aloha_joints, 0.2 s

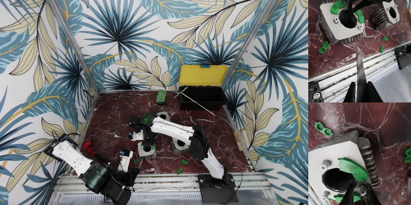R joints 63 130 122 -82 1 -22, 201 86 107, -2 -2 -100, 100 -8 -1, 19. L joints -122 37 40 -74 -40 -108, 33 147 169, 41 -55 -73, -24 -84 49, 17. Camera -102 69 880, 62 -2 -78, -2 -100 1
[-2.121, 0.647, 0.703, -1.297, -0.705, -1.876, 0.18, 1.093, 2.277, 2.126, -1.431, 0.019, -0.390, 0.20]

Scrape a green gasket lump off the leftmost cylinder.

[-2.175, 0.628, 0.702, -1.268, -0.728, -1.878, 0.00, 1.086, 2.266, 2.124, -1.427, 0.024, -0.389, 0.21]
